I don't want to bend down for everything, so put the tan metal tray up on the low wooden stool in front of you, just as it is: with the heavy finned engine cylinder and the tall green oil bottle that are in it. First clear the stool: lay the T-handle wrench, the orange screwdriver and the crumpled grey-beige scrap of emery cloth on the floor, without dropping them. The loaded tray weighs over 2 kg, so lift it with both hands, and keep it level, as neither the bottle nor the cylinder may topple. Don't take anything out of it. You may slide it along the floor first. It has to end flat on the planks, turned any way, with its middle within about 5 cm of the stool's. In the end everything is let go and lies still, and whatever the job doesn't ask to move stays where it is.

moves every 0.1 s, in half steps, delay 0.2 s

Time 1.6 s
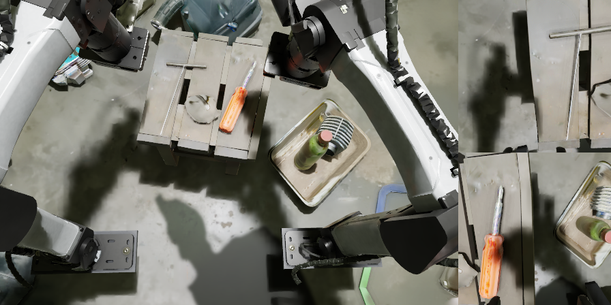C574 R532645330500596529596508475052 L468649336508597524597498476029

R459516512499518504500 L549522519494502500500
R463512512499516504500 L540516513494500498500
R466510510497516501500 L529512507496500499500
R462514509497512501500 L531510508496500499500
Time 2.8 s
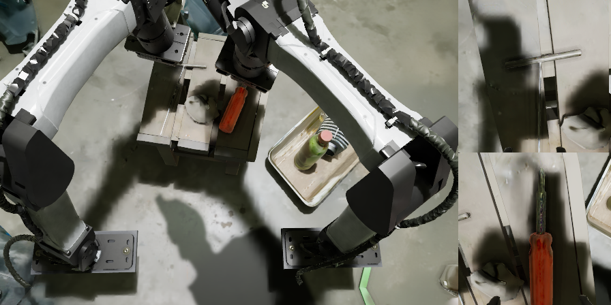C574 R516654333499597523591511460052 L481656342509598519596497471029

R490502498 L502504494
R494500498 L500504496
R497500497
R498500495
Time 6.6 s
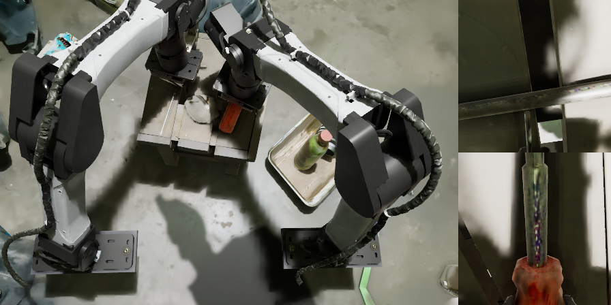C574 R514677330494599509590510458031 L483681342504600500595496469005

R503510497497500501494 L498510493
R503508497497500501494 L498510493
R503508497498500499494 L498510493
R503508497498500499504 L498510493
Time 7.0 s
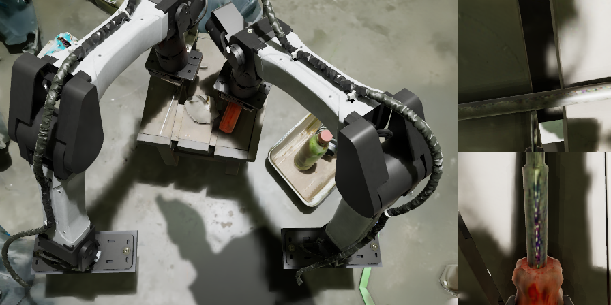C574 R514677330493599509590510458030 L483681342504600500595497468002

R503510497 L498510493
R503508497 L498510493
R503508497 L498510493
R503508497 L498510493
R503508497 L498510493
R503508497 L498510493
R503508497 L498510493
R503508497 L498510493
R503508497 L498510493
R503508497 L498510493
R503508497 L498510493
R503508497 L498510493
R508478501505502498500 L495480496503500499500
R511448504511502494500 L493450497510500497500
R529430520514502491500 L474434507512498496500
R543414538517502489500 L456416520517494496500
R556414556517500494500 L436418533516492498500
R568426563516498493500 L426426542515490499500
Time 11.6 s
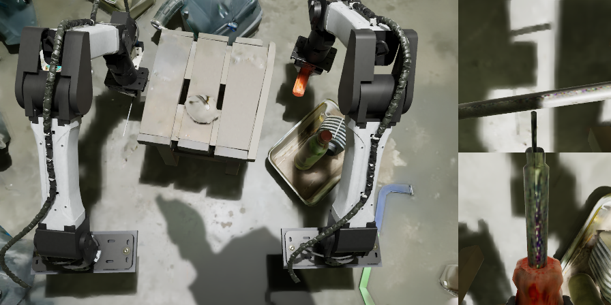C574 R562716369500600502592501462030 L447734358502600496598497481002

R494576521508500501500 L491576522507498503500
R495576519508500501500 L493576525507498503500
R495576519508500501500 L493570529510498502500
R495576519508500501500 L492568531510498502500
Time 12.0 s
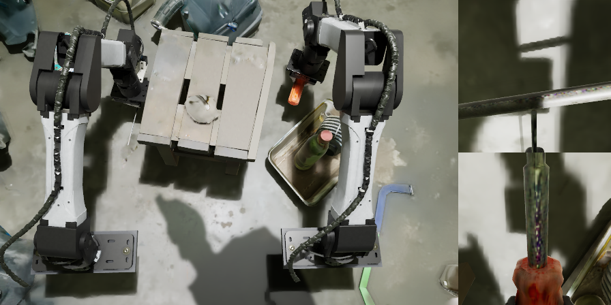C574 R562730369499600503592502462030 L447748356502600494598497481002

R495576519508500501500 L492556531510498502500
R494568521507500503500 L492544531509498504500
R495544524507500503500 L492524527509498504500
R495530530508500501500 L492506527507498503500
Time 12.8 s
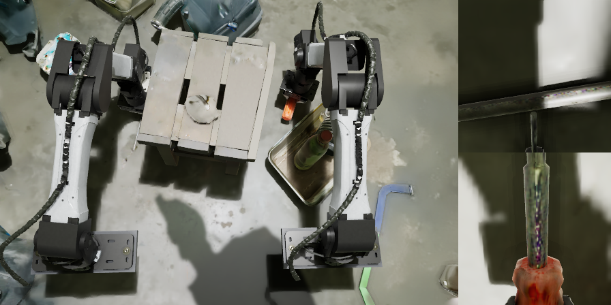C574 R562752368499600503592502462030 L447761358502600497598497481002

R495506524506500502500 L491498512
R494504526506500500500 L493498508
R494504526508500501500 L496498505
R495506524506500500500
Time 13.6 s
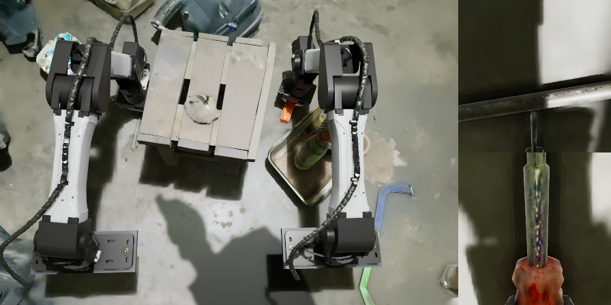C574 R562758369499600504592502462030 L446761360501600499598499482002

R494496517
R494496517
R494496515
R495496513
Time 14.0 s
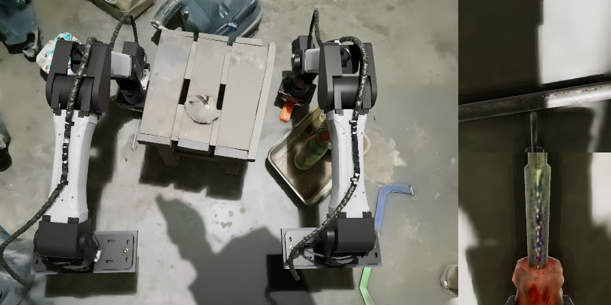C574 R562758370499600504592503462030 L446761360501600499598499482002

R495496509
R495496507
R499496504
hold
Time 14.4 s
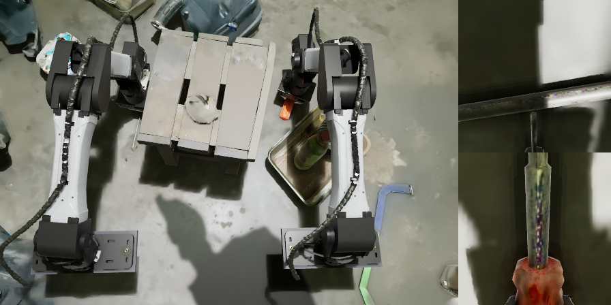C574 R562758371499600505592503462030 L446761360501600499598499482002

hold
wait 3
R500498500500500500520 L501500498500500500528
R500498500500500500520 L501500498500500500528
R500498500499500502513 L501500498500500500516
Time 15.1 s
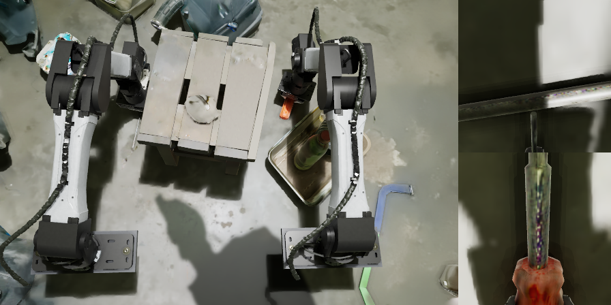C574 R562758371499600506592503462037 L446761360501600499598499482014

hold
hold
hold
R505470498502496501500 L498468499
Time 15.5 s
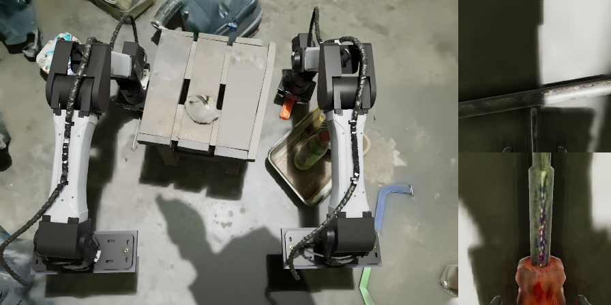C574 R562758372499600506592503462049 L446761360501600499598499482029

R511440498504494501500 L496434500
R530406501509482505500 L487388506503498499500
R549374517518474509500 L481346521509496499500
R558382527524470511500 L479340533513494499500
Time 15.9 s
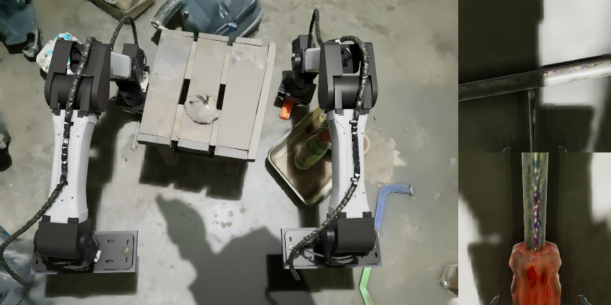C574 R562755368497600503593504464049 L445758356501600495598498482029

R556406522522468510500 L480354531513492499500
R543434510517466511500 L480380514509494499500
R522462500512472509500 L487422495
R520464499512472509500 L488422491501494498500
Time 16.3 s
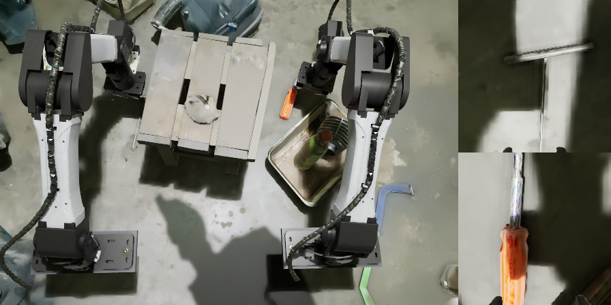C574 R573739370491599512596512477049 L443735361501600503599499485029

R526458504513472511500 L489410496503492499500
R536450505515470512500 L487390499507490498500
R531452508513476509500 L489402506509492499500
R532456501513474509494 L492402505510490497500
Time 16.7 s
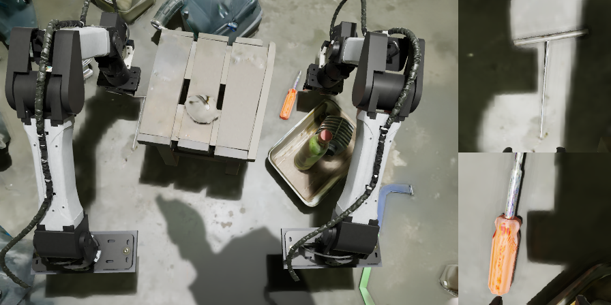C574 R577737369485598513598517487049 L441727360501600502599499487029

R527462497513470511494 L495404496507490498500
R533464493511466515488 L496396488505488498500
R528466494510474512488 L497410492507490498500
R531468497510472512488 L500406494507490498500
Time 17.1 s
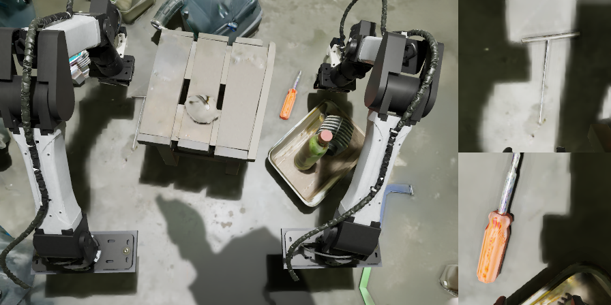C574 R583734368478597514597523499037 L441713360501600506600499491029

R529472498510470512494 L505406487507488498500
R533474498511466515500 L509398482507486498500
R526482495508472514500 L509412487507488498500
R524500481503472514500 L517410485509488499500
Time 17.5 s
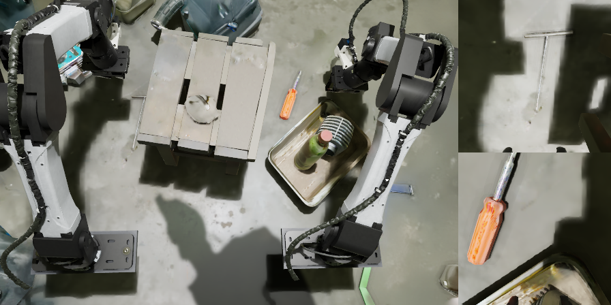C574 R588730368473595515596526510029 L441703359501600507600499496029

R520516471500470517500 L523410479507488498500
R521526463497466520500 L532400474508488501500
R515522465495472518500 L522414481508490501500
R518520464497472518500 L526416478508488501540
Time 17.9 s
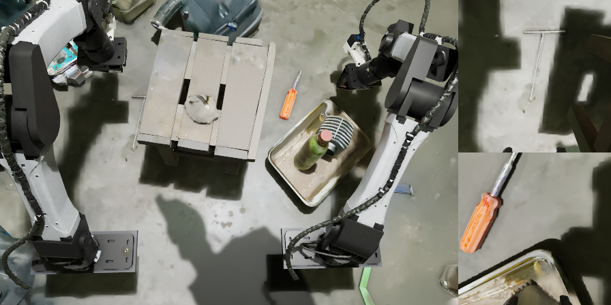C574 R596730367466593513592531523029 L445690356501599511600498501029

R516520463497470518500 L531418475508486501540
R521526461497466520500 L539408472510484502537
R528536451494464521500 L548400469513484501518
R529542442491462522500 L551400468515482501509
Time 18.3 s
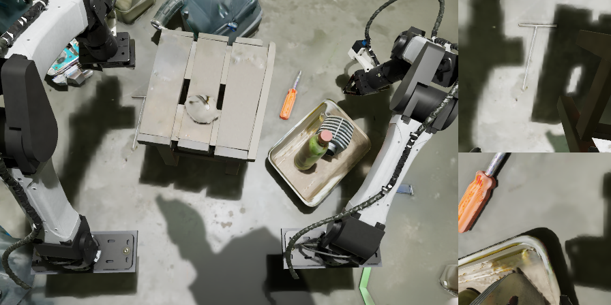C574 R602733365460591509587535535029 L450681351500599511600499506081

R514534446491468522500 L536418478513484501500
R504534446490472520500 L539426476510482502500
R499532446490472520500 L542430473510482502500
R495524457492480516500 L553428467512482502500
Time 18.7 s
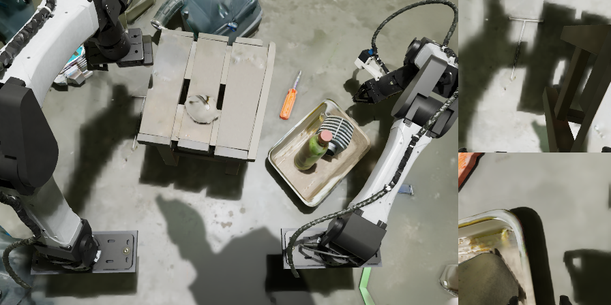C574 R608738360455589502580539545029 L457673348499599514599499511086

R491516462492486514500 L562422462515482501500
R486506465491492512500 L561424464515480501500
R486502475492494510500 L559430465513478501500
R488504480495496509500 L557438462512478502500
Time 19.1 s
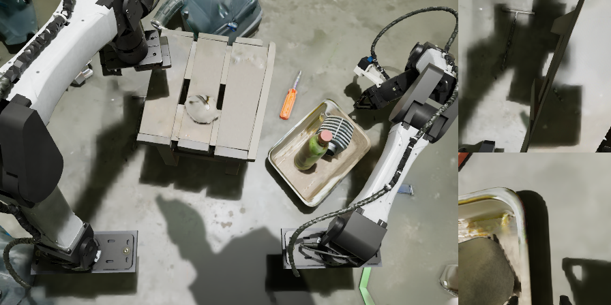C574 R608741358452588498575543550029 L468666342497599516599500516086

R490504481495498507500 L559444458510478502500
R490508481495500507500 L561448457510480502500
R491508484495500507500 L558452460510480502500
R495504492 L535462475510482502500
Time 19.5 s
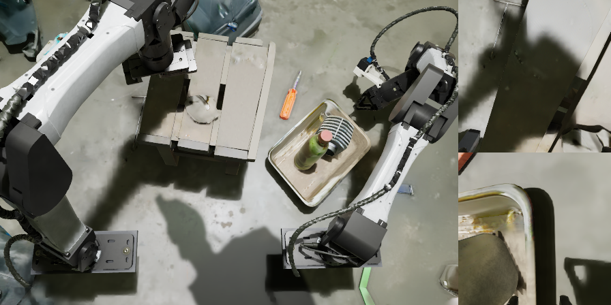C574 R608741356451587496574544551029 L480661335495598518597501522086

R495502496 L529474479507484503500
L526484482506486502500
R502494507 L530486484506486502500
R502494507 L529488485506490502500
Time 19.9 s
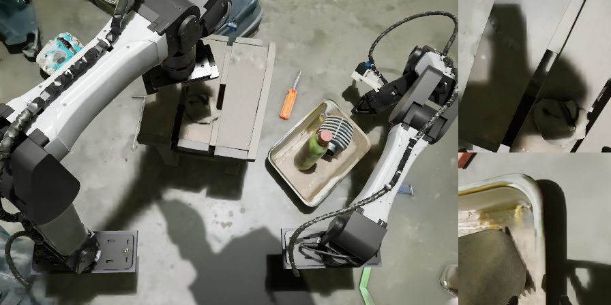C574 R607742354448585494572547550029 L487657331494598520596500528086

R502496505 L523490490505492504500
R504496506 L516490493505492504500
R504496506 L513490494506494502500
R502496505 L511490494506494502500
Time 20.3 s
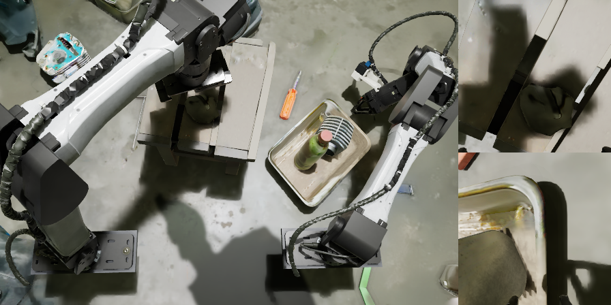C574 R607742354448585494572547550029 L492657328493598520595501531086

R501496503 L512490496506494502500
L512490496506496502500
L512492496506496502500
L507490498505496504500
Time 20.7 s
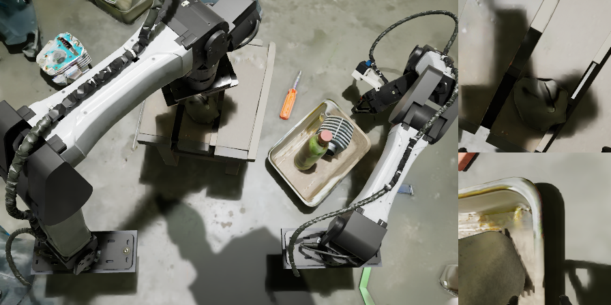C574 R607742355448586494573547550029 L495657326492598520595501532086

L502490501
L499490504
L497490503
R503496503 L497490503
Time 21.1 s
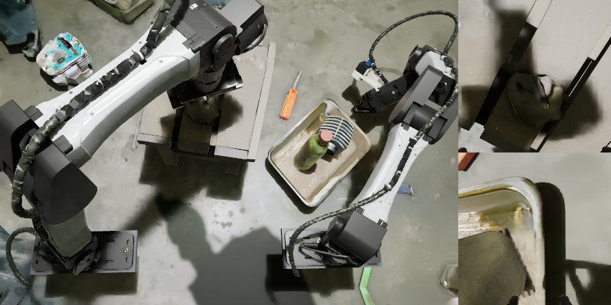C574 R607742355448585494572547550029 L496658326492598520594501533086

R504496506 L497490503
R504496506 L499490504
R504496506 L499494502
R504496506 L499496502
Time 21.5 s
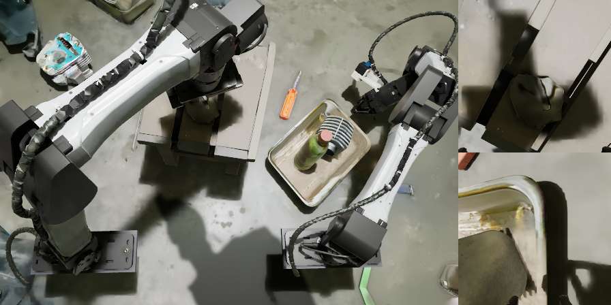C574 R606742354448585494572548550029 L496657326491597522594502534086

R502496505
R502496505
R502496505
R502496505
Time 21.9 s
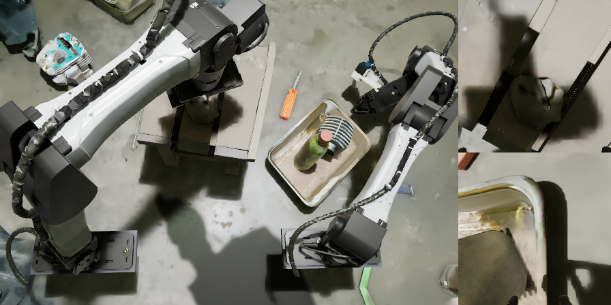C574 R607742355448585494572547550029 L496656326490597522594502534086

R503496503
R503496503 L503526499490498492500
L504552500482496485500
L507578498472494478500
L508586501469494475500
L514564503476496478500
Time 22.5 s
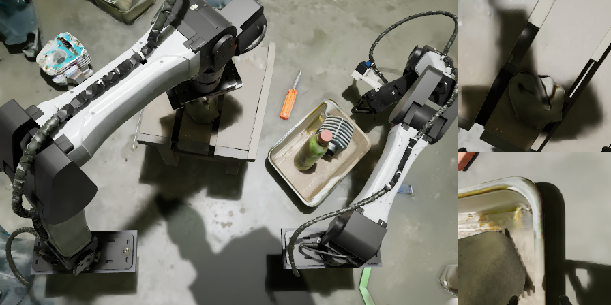C574 R607742355448585494572547550029 L495661325492598516593501536086

L518554498486500482500
L518546498491502484500
L513548499492502486500
L510534502496502488500
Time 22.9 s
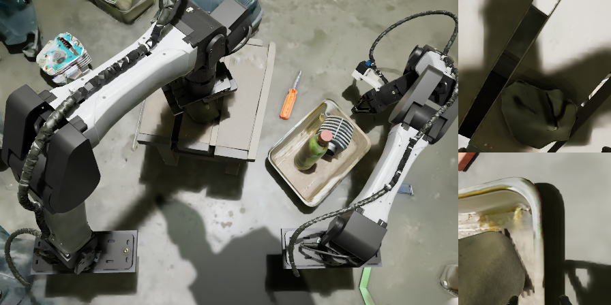C574 R607742355449586495573547551028 L496672325498600506592499539086

L507530505497502490500
L505528504497502492500
L504528501498502493500
L504528501498502495500
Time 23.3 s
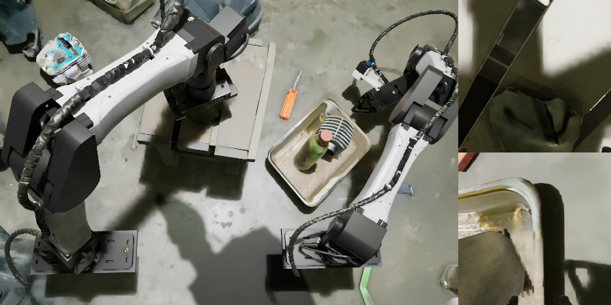C574 R607741355449586495573547551028 L497676325501600505592497539086

L502528501498502495500
L504524501498502495500
L502528501498502495500
L501524498495502496500
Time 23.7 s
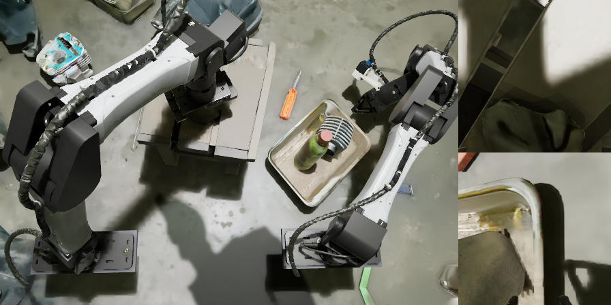C574 R607741355449586495573547551028 L497678326501600506592497539086

L501520498495502496494
L501514498498502495494
L501510498498502495488
L501510498498502495488
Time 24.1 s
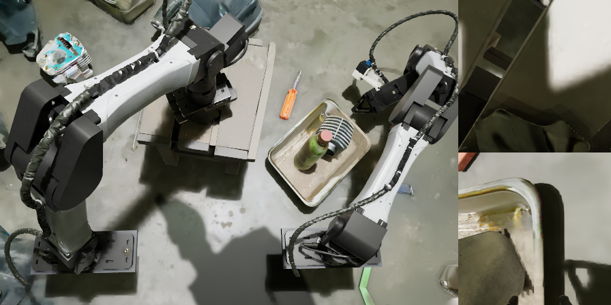C574 R607741355449586495573547551028 L497680326501600505592497539081

L501508498498502495488
L501508498498502495488
L504508501498502495488
L507506503500502496488
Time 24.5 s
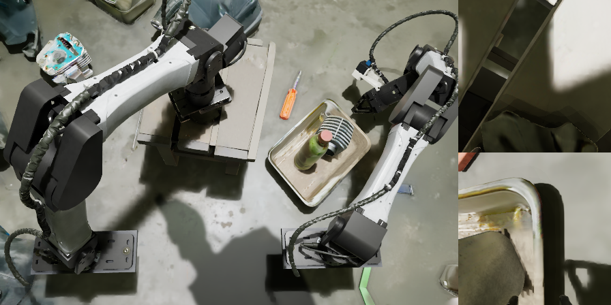C574 R607741355449586495573547551028 L495680325500600504592498539062

L509506504500502496488
L509506504500500496494
L509506504500500496494
L509506504500500496494
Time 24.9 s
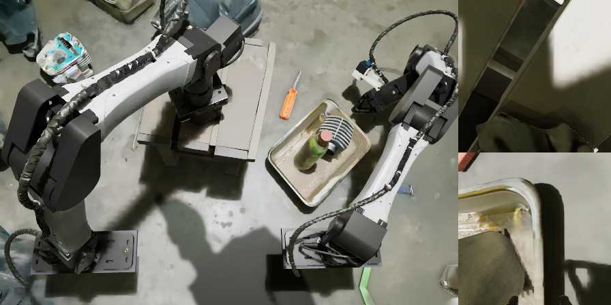C574 R607741355449586495573547551028 L495680325500600504592498539059

L509506504500500496504
L509506504
L509506504
L509506504
L509506504
L509506504
L509506504
L509506504
L509506504
L509506504
L509506504
L509506504
L506476502507500498500
L499446502514500503500
L477430498518502505500
L455414495519502505500
L428418485517504506500
L409438476510506508500
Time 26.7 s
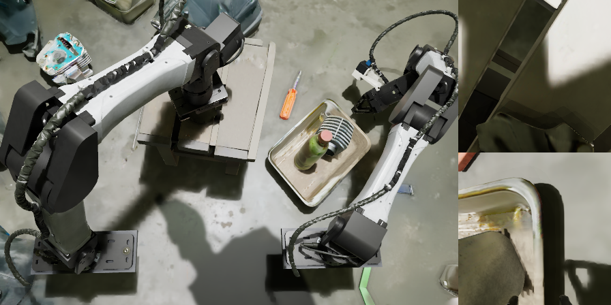C574 R607741355449586495573547551028 L495676325502600508592495538059

L394466474505506510500
L393478476502506511500
L400482476505510510500
L404480478505510508500
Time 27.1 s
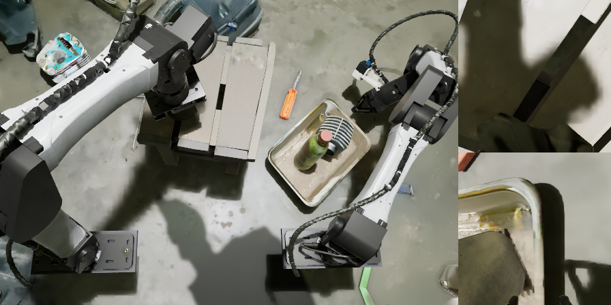C574 R607741355449586495573547551028 L481670322501599511593495537059

L405478479507512509500
L408478482508512507500
L410480483508512507500
L408482482508512507500
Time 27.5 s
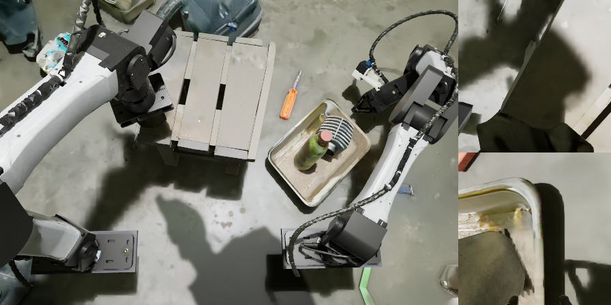C574 R607741355449586495573547551028 L466670318499599511594497535059

L410484483508514507500
L411486481506514507500
L415498480505516508500
L418510479505516508500
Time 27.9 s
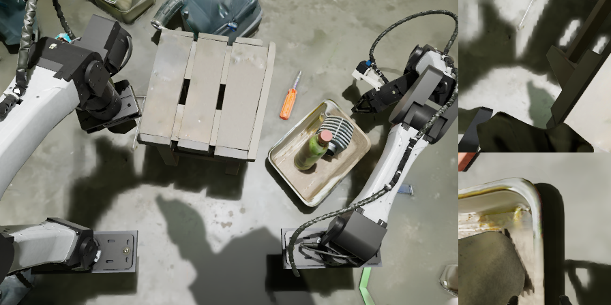C574 R607741355449586495573547551028 L450670314498599512595498532059

L432530482502516505500
L442542489502514501500
L462554498501512498500
L477562504500510496500
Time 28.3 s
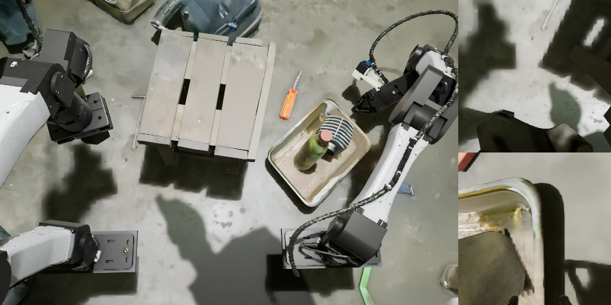C574 R607741355449586495573547551028 L439676310497599510596500530059

L491568512500510494500
L497574514500506494500
L501574515502504494500
L501574520504504495500
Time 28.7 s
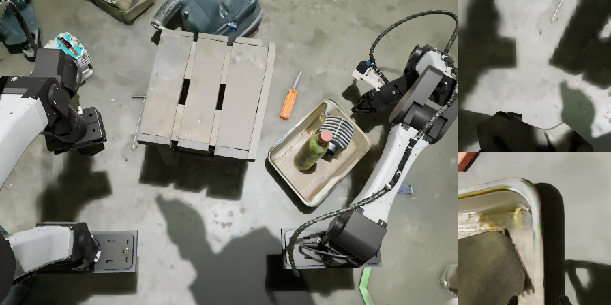C574 R607741355449586495573547551028 L436690308500600505596499527059

L500574522504502495500
L500576523504502495500
L500576523504502495500
L500576523506500496500
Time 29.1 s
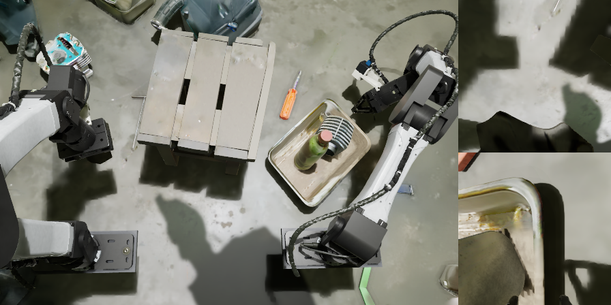C574 R607741355449586495573547551028 L436703308502600501597497526059

L500576523508500497500
L500576523509500499500
L498576527511500500500
L500578528511500500500
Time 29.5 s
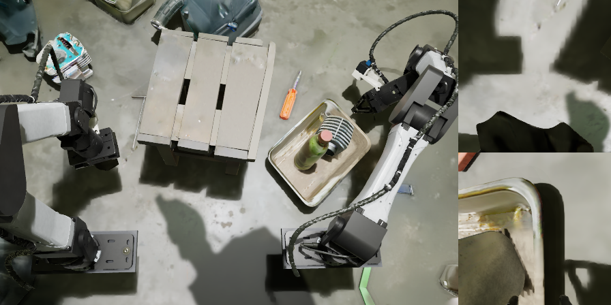C574 R607741355449586495573547551028 L436717307505600499596496526059

L499578530513500501500
L497578529513500501500
L497578529513500501500
L497580529511500500500
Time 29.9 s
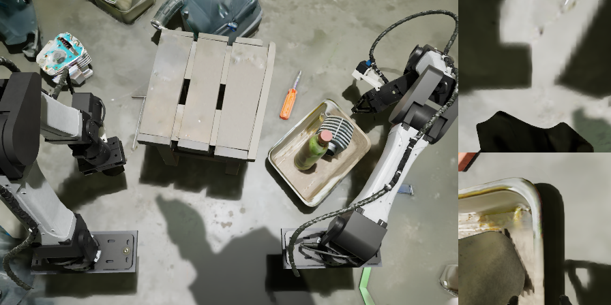C574 R607741355449586495573547551028 L436731306505600499596496526059

L497580529511500500500
L498574533513500501500
L498550538513500501500
L497540535512500502500
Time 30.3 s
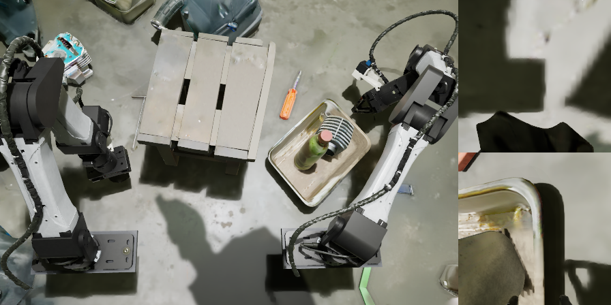C574 R607741355449586495573547551028 L436745305505600498596495526059

L499536532510500502500
L498538521506500502500
L499534513
L499522513
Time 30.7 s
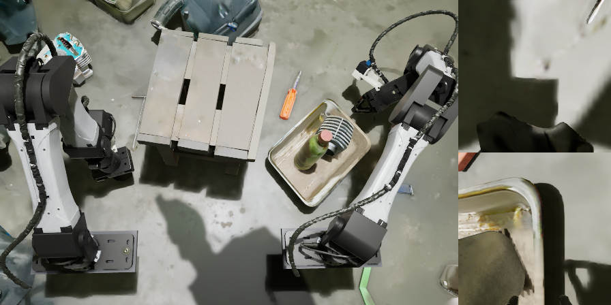C574 R607741355449586495573547551028 L436752308505600502597494526059

L499518515
L498516512
L497520507
L499520504
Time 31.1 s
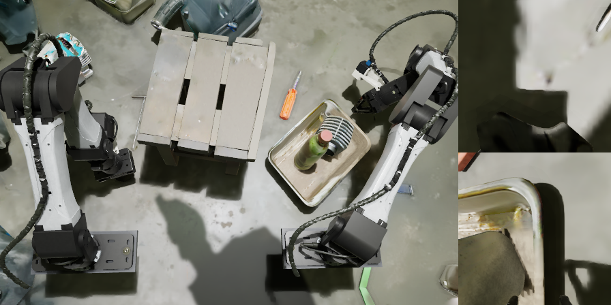C574 R607741355449586495573547551028 L436756309505600503597494526059

L499520504
L498516506
L498510506
L498504506
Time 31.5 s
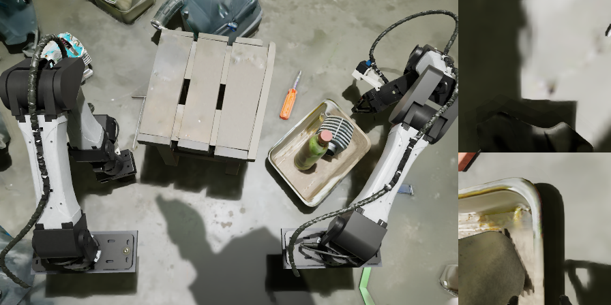C574 R607741355449586495573547551028 L436759309505600503597494526059

L499502504
hold
hold
hold
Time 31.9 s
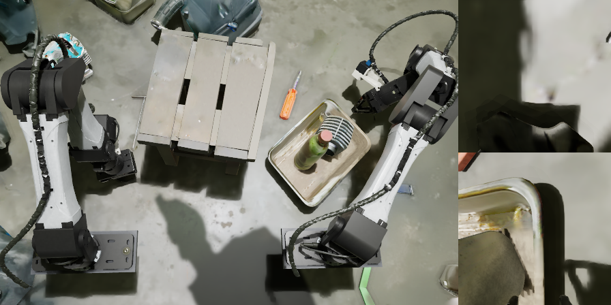C574 R607741355449586495573547551028 L436759310505600504597494525059

L500502494
L498502493
L498500493
hold
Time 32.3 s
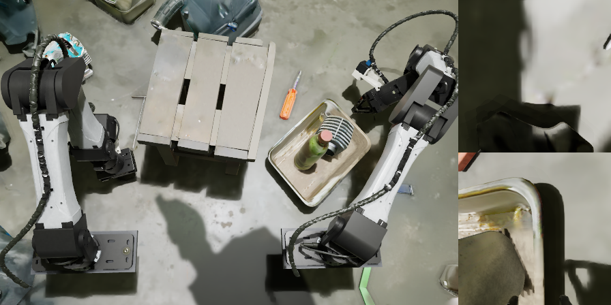C574 R607741355449586495573547551028 L436759310505600504597494526059

hold
hold
hold
L499500502500500500520
L499500502500500500520
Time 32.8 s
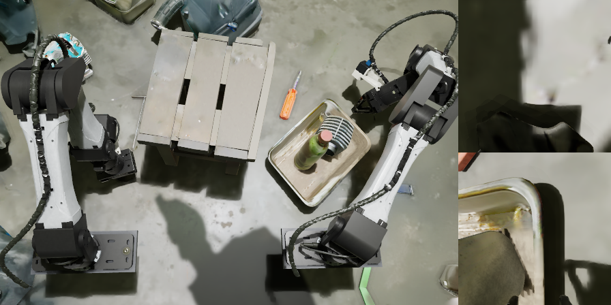C574 R607741355449586495573547550028 L436759310505600503597494526059

L499500502500500500513
hold
hold
hold
